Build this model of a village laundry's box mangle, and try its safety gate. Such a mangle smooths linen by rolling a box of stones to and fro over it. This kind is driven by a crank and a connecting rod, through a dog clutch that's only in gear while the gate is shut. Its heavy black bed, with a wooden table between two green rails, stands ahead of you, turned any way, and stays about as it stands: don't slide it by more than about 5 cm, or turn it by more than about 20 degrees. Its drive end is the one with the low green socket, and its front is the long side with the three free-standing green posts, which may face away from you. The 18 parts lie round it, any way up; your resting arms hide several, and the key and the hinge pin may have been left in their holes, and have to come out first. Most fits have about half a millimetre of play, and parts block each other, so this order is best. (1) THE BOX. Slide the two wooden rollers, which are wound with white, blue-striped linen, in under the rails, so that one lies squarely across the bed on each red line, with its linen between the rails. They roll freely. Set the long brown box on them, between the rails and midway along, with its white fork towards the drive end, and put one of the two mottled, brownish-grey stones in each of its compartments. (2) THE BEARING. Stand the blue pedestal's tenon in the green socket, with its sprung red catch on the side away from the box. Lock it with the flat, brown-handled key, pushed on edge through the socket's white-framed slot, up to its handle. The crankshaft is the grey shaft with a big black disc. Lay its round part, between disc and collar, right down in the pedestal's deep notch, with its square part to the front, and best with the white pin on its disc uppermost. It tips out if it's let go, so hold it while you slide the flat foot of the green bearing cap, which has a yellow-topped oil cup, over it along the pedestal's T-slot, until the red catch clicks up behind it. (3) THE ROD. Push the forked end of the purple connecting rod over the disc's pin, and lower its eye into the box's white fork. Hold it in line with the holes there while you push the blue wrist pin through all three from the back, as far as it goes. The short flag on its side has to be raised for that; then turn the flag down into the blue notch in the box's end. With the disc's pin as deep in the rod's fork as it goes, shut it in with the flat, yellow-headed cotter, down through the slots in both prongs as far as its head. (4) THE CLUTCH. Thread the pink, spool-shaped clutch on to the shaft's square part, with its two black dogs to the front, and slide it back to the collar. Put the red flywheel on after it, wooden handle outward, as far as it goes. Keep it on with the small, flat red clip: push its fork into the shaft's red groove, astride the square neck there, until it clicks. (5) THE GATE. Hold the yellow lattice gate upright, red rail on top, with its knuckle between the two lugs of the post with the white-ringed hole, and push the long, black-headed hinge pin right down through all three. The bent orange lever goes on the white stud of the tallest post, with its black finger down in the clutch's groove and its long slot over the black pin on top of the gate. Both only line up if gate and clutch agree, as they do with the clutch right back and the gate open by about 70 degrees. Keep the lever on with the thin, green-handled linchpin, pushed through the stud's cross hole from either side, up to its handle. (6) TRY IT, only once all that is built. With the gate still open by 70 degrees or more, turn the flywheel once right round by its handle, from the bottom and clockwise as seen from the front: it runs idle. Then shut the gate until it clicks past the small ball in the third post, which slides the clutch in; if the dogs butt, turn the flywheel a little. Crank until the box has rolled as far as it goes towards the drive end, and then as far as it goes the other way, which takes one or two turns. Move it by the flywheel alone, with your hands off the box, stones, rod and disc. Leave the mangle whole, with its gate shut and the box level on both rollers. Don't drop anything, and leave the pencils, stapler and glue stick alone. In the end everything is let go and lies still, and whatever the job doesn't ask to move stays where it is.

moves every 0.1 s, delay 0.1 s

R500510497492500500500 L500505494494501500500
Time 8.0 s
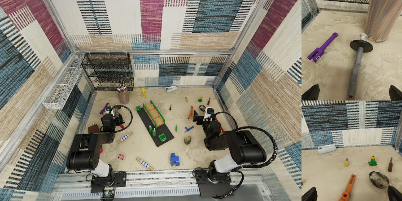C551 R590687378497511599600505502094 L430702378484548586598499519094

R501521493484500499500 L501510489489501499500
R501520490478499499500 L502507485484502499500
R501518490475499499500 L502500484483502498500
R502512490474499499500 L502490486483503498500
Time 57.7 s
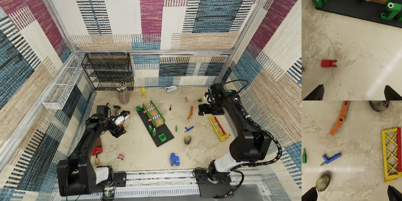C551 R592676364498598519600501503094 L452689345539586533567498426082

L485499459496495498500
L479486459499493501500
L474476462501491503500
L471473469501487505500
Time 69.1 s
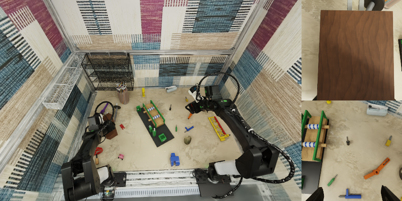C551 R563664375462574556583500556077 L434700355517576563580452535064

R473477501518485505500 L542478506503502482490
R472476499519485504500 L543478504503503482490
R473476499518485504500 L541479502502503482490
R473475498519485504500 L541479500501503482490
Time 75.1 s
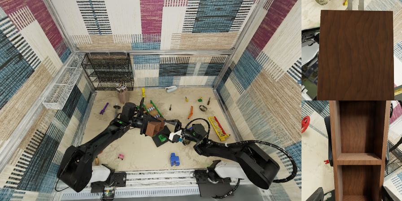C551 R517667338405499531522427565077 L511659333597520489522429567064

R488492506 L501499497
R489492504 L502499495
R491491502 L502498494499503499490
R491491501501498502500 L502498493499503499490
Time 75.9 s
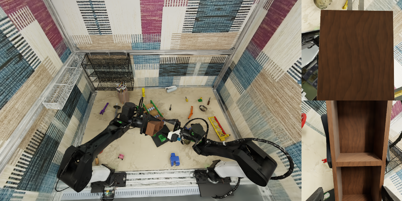C551 R516667340406499533524427564077 L511659335597521492521429567064

R492491500500497502500 L502498492499504499490
R492491500500497502500 L502498492499504499490
R492491500500497502500 L503498492499504499490
R492491500500497502500 L503498492499504499490
R492492500501497501500 L503498492499504499490
R492492499501497501500 L503499491499504499490
R492492499501497501500 L503499491499504499490
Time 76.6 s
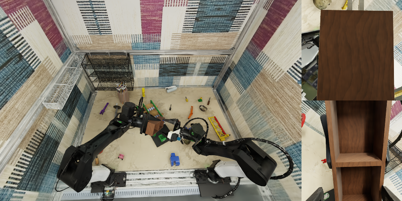C551 R516667340406499534524427564077 L511659335598521492520428567064

R493493499500497501500 L503499491498504499490
R493493499500497501500 L503499491498504499490
R493493499501497501500 L503499491499504499490
R492493499501497501500 L503499491498504499490
R492493499500497501500 L503499491498504499490
R493493499500497501500 L503499491499504499490
R493493499501497501500 L503499491498504499490
R493493499501497501500 L503499491498504499490
R493493498500497501460 L503499491498504499490
R493493499501497501460 L503499491498504499490
R492496496500496500460 L503498491500504498490
R497492503501499502462 L499503496
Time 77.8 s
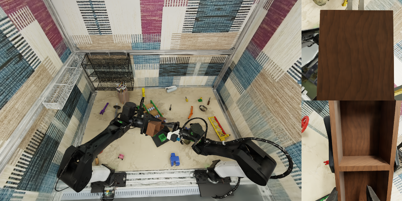C551 R513667338404500528520428566030 L513657332597519488522427565064

R501492507501502502470 L497505501498499501490
R502486509503504504492 L496508499495499502490
R503486509502504504494 L497508497496500502490
R503486509502504504494 L497508497496500502490
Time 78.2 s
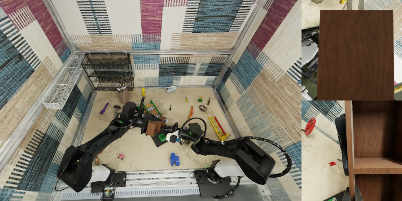C551 R512668337404502526517428567006 L512656333598518489521426564064

R503487508502504504494 L498508497497500502490
R503487508502504504494 L498508497497500503490
R503487507502504504494 L498508497497500502490
R503488507502504504494 L498508497497500502490
R503489507502503504494 L498508497497500502490
R503489506502503504494 L498509497497500502490
R503489506502503504494 L498509496497500502490
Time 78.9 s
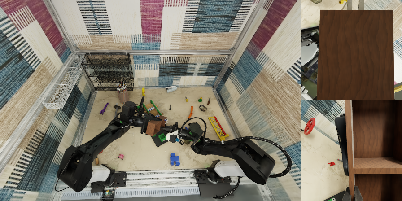C551 R512668337404501526517428567006 L512656334598517489520426564064

R502490505501503503494 L498510496497500503490
R502491505501503503494 L498510496497500503490
R502491505501503503494 L498510496497500503490
R502491505501503503494 L498511496497500503490
R502492505501503503494 L498511496497500503490
R502492505501503503494 L498511496496500503490
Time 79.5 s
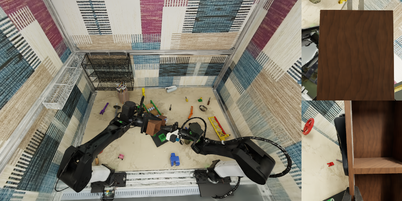C551 R512667337404501527518427566006 L512655334598517489520426564064

R502493504501502503494 L498512495496500503490
R502493504501502502494 L498512495496500503490
R502494504501502502494 L498512495496500503490
R502494504501502502494 L498513495496500503490
R502494504501502502494 L498513495496500503490
R502494504501502502494 L498513495496500503490
R502494504501502502494 L498513495496500503490
R502494504501502502494 L498513495496500503490
R502494504501502502494 L498513495496500503490
R502494504501502502494 L498513495496500503490
R502494504501502502494 L498513495496500503490
R502494504501502502540 L498513495496500503490
R502494504501502502540 L498513495496500503490
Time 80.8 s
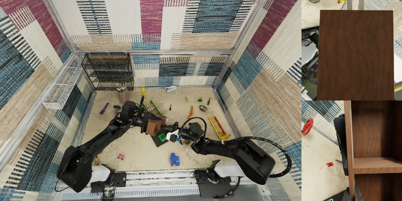C551 R513666339404499528520429567017 L512655334598517489520425563064

R501497501502501501540 L498513495495500503490
R497506492502498498532 L498511496494500503490
R497507491502497497526 L499510497494500503490
R498506493503498497512 L500511496492500503490
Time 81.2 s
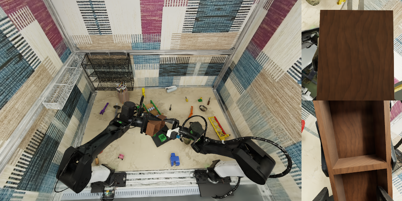C551 R513664340405497530524430567074 L512655334598517490519422559064

R500505496503499497500 L500513495490500504490
R500505496503499498500 L500513495490500504490
R500505496 L500513496490500504490
R498504497 L500512496491500504490
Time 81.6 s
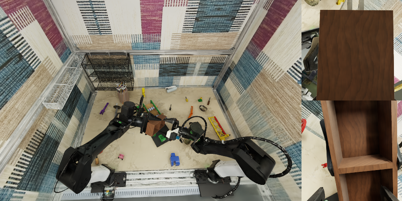C551 R513665340405498530523428565075 L512655333598517490520423560064

R496501499 L500511497492500503490
R496500499 L501509498493500503490
R496499499 L501509498493500503490
R496499500 L500509498493500503490
R496499500 L500509498493500503490
R496499500 L501509498493500503490
R496499500 L501509499493500503490
R496499500 L501509498493500503490
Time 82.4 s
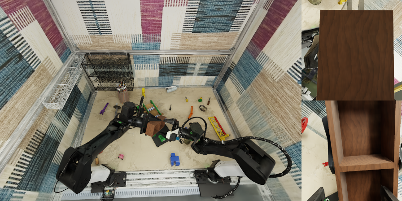C551 R513666339405498530522427565075 L512656333598518489520424562064

R497498500 L501508499494500503490
R498497500 L501508498494500502490
R498496499 L501507498495500502490
R498496499 L502506498495500502490
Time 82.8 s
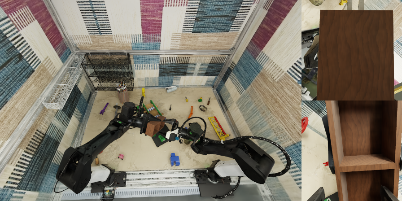C551 R513666339405499531522428566075 L511656333598518490521425562064

R498496500 L502506498495500502490
R498496499 L502506498495500502490
R499495499 L502506498495501502490
R499496499 L502506498495501501490
R499496499 L502506498495501501490
R499496499 L502506498495501501490
R499496499 L502506498495501502490
R499497499 L502506498495501502490
R500497499 L501506497495501502490
R500497500 L502506498494501502490
R500497500 L501506497494501502490
R500498500 L502506497494501502490
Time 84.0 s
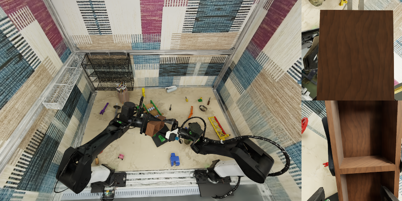C551 R512666339405498530522428566075 L511656334598518490520424562064

L502507497494501502490
L502507497494501502490
R500499500500500500460 L501507497494501502490
R500499500500500500460 L501507497494501502490
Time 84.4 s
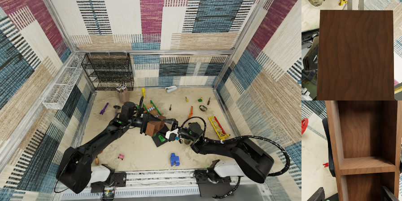C551 R512664340405497530523427565057 L511657333598519490521425563064

R501504499499500499460 L502505498496501501490
R504504502498502500463 L502506499496500501490
R504502505499504500471 L501507499497500501490
R506498509500506502492 L501511497495500503490
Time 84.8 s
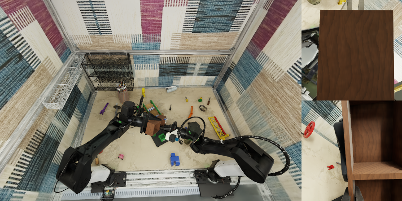C551 R511666337403500524517427566007 L512655334598517490520425563064

R506498509498506502494 L501512496497501502490
R506498509498506502495 L501512496497501502490
R506498509498506502495 L501512495497502502490
R506498509498506502495 L501512495498502502490
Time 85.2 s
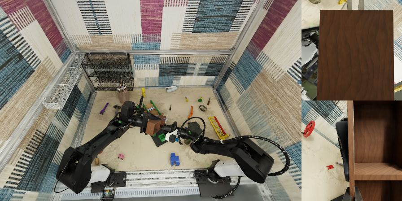C551 R511666337403500524516426565005 L512655334598517490519426565064

R506498509498506502495 L501512495498502502490
R506498509497506502495 L501512495498502502490
R506498509497506502495 L501512495498502502490
R506498509498506502495 L501512495498502502490
R506498509498506502495 L501512495498502502490
R506498509497506502495 L501512495498502502490
R506498509497506502495 L501512495498502502490
R506498509497506502495 L501512495498502502490
R506498509497506502495 L501512495498502502490
R506498509497506502495 L501512495498502502490
R506498509497506502495 L501512495498502502490
R506498509497506502495 L501512495498502502490
R506498509497506502540 L501512495498502502490
R506498509497506502540 L501512495498502502490
R506499508497505502540 L501510497
R503502504498503500532 L501502501
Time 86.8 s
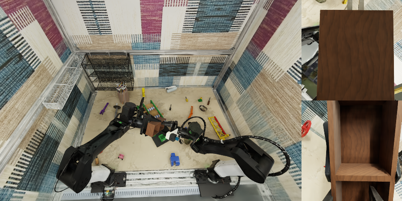C551 R511665339404498527520427566050 L512658333597519488522429566064

R503503502499502500526
R503503503501503499513 L500503498497500501490
R503503504501503499500 L499505495494501502490
R503503504501503499500 L499505495494501502490
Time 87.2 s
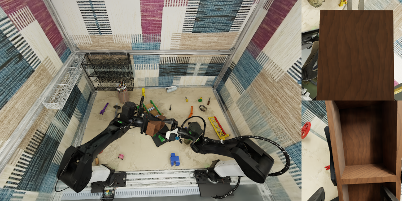C551 R511665338404498527520429567074 L512657334598518491520424562064

R504503504501503499500 L499505495494501502490
R502502504501503499500 L499505495494501502490
R500502504501503499500 L499505495494501502490
R500502505501503499500 L499505495494501502490
R500502505501503499500 L499505495494501502490
R500502505501503499500 L499505495494501502490
R500502505501503499500 L499505495494501502490
R500502505501503499500 L499505495494501502490
R500502505501503499500 L499505495494501502490
R500502505501503499500 L499505495494501502490
R500502505501503499500 L499505495494501502490
R500502505501503499500 L499505495494501502490
R500502505501503499500 L499505495494501502490
R500502505501503499500 L499505495494501502490
R500502505501503499500 L499505495494501502490
R500502504501503499500 L499505495494501502490
R500502504501503499460 L499505495494501502490
R500502504501503499460 L499505495494501502490
R499504501501501498460 L499503497496501501490
R501502503501501499463 L499504497497501501490
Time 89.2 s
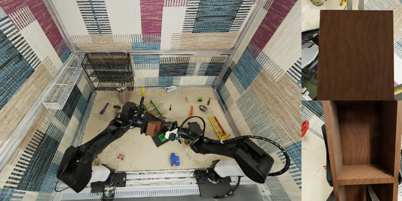C551 R511665338404499528520428566029 L512657334598519490521425563064

R502500504501502500471 L500504496496501501490
R504496508501503502492 L499508494495501502490
R504497508499504502494 L499509493496502501490
R504496508498504503495 L499509493496502501490
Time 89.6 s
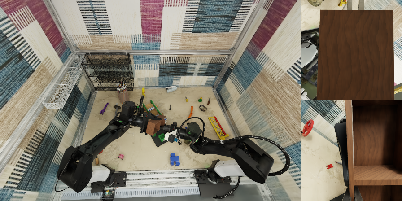C551 R510666337403500526518426565005 L512656335598518491520426564064

R504497508498504503495 L499509493497502501490
R504497508498504503495 L499509493497502501490
R504496509498504503495 L499509493497502501490
R504496509498504503495 L499509493497502501490
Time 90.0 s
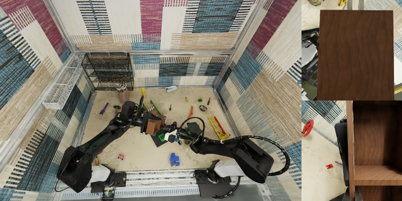C551 R510666337403500526517426565005 L512656335598518491520426565064

R504497508498504503495 L499509493498502501490
R504496508498504503495 L499509492498503501490
R504496508498504503495 L499509493498502501490
R504497508498504503495 L499509492498503501490
R504496509498504503495 L499509492498503501490
R504496509498504503495 L499509493498503501490
R504496508498504503495 L499509493498503501490
R504496508498504503495 L499509492498503501490
R504496509498504503495 L499509492498503501490
R504496509498504503495 L499509492498503501490
R504496508498504503529 L499509492498503501490
R504496508498504503529 L499509493498503501490
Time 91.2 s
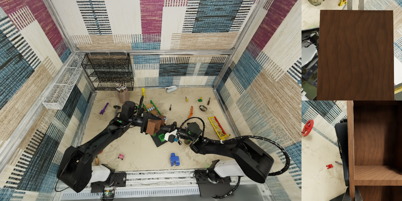C551 R510666337404500526518426565012 L512656335598518491520427565064

R504497508498503502521 L500508493498502501490
R503500505 L500502497
R502500505 L500502497
R502500504 L500502497
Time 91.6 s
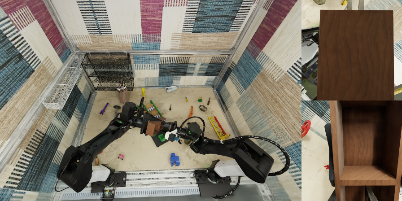C551 R510665338404499527520428566034 L512657334598519490521428566064

R501502502 L500502497
R501503500501502501500 L500502497
R505506498 L500502497
R510508496500501500500 L500502497
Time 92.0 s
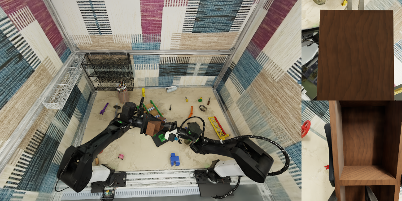C551 R510665338404498527521428566034 L512657334598519490521428566064

R514508494 L500502497
R516509494 L499502498
R517509495 L498502499
R515509497 L496502502
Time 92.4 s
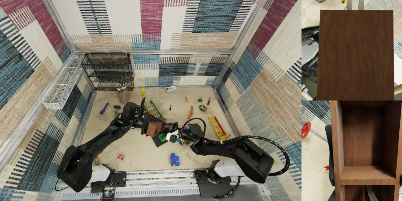C551 R512665336404496527521427565034 L513657332597519487523428565064

R515509498498502497500 L494503503
R517509499498502497500 L494503504
R518510498498502497500 L494504504
R519511499499503498500 L493505504498498502490
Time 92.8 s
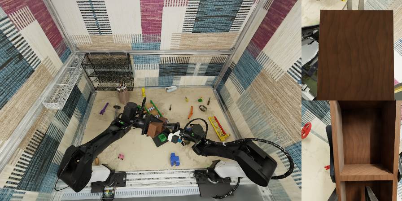C551 R515665336404496527521427565035 L514656331597518486522426563064

R515511499498503498500 L493506504497498502490
R512510500498502498500 L493506504497497502490
R509509500498502498500 L493505504497497502490
R509509500499502498500 L493505504497497502490
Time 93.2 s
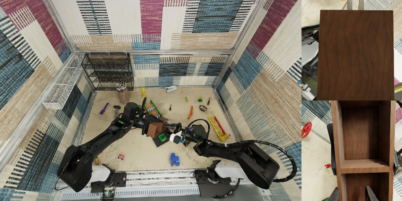C551 R516665336404496527522427565035 L514657331597518486523426563064

R509509500499502498500 L493505504497497502490
R509509500499502498500 L493505504497497502490
R509509500499502498500 L493505504497497502490
R509509500499502498500 L493505504497497502490
R509509500499502498500 L493505504497497502490
R509509500499502498500 L493505504497497502490
R509509500499502498500 L493505504497497502490
R509509500499502498500 L493505504497497502490
R509509500499502498500 L493505504497497502490
R511509500498502497540 L493505504497497502490
R514509500498501497540 L493505504497497502490
R514509499497500496537 L493503506499497501490
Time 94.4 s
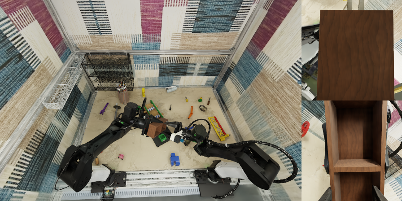C551 R517665336404496527522428566072 L513657332597518487522426563064

R515504503500502497517 L494504503497498502490
R505519492495496493509 L499494506503498499490
R491549481485489487500 L503474514515498493490
R486565481480487483500 L504468516519498491490
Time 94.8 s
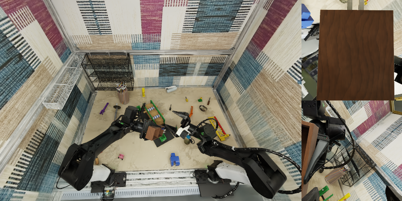C551 R526648342411477539541422547089 L511666328595524482529443577064

R484567480480486482500 L505469515519498491490
R485568481479486482500 L504471514518498492490
R484568480479486482500 L503478512515498493490
R485567481480487482500 L502486510511498495490
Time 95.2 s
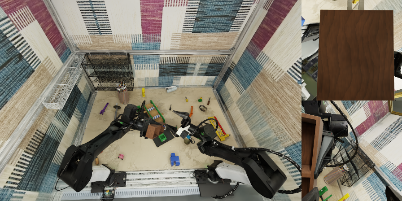C551 R525649342411478539541422548089 L512661330596522485526435572064

R487559483482488483500 L502493508508499497490
R491546489485491486500 L501497505505499499490
R494535492487493489500 L501499504503499499490
R495529495489495491500 L501500503
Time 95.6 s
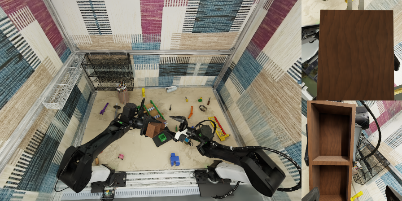C551 R523659338406489533529424557089 L512658332597519487523430568064

R497524497490497493500 L501501502
R498519499492498494500 L500502501
R499515501493500496500 L500503500
R500511502495500497500 L500504499
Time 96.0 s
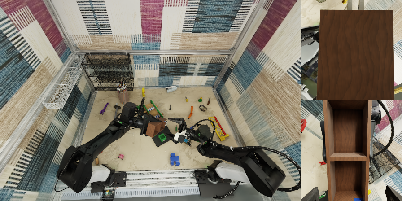C551 R522663337405495531524426563089 L512658332597519488522428566064

R500506502497501498500 L500504499
R500503502 L500503499
L500503499
R501497501 L500503499
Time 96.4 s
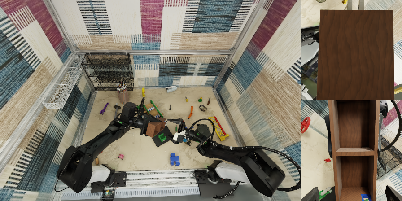C551 R522666337405498531522428565089 L512658332597519488522428566064

R500496500 L500503499
R500496500 L500503499
R500496500 L500503499
R500496500 L500503499
R500497501 L500503499
R500498501 L500503499
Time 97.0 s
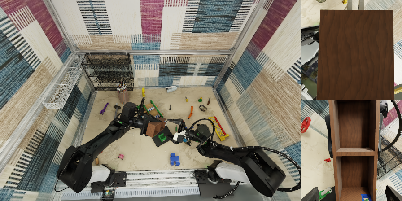C551 R522666337405498531522428565089 L512658332597519488522428566064

R500498501 L500503499
R500498501 L500502500
R500498501
hold
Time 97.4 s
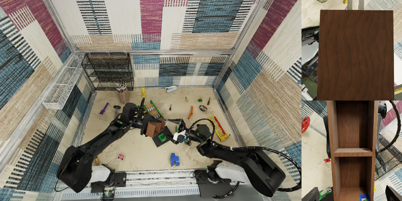C551 R522666337405498531523428565089 L512658332597519488522429567064

hold
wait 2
R494497503
R489497505
R488497505501500501500
